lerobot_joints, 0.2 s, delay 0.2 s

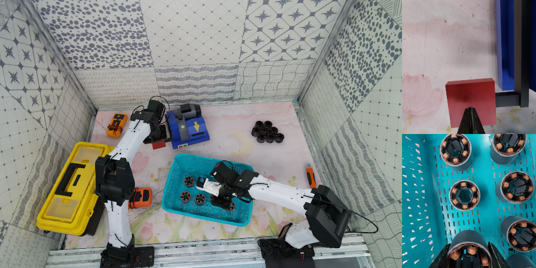R joints 50 85 52 -36 -10 -16, 187 -44 76, 8 37 -92, 92 -38 -8, 42. L joints -16 121 109 -61 -8 -22, 465 201 116, 29 5 -96, 14 -99 -1, 2. Camera -108 22 995, 56 -2 -83, -6 -100 -1
{"right_j1.pos": 49.8, "right_j2.pos": 84.8, "right_j3.pos": 51.9, "right_j4.pos": -36.3, "right_j5.pos": -9.6, "right_j6.pos": -15.9, "right_grip.pos": 45, "left_j1.pos": -15.8, "left_j2.pos": 121.0, "left_j3.pos": 109.2, "left_j4.pos": -61.4, "left_j5.pos": -8.2, "left_j6.pos": -22.1, "left_grip.pos": 2}

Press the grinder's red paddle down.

{"right_j1.pos": 45.4, "right_j2.pos": 84.9, "right_j3.pos": 66.7, "right_j4.pos": -49.0, "right_j5.pos": -5.6, "right_j6.pos": -8.7, "right_grip.pos": 33, "left_j1.pos": -15.8, "left_j2.pos": 121.0, "left_j3.pos": 109.2, "left_j4.pos": -61.4, "left_j5.pos": -8.2, "left_j6.pos": -22.1, "left_grip.pos": 2}
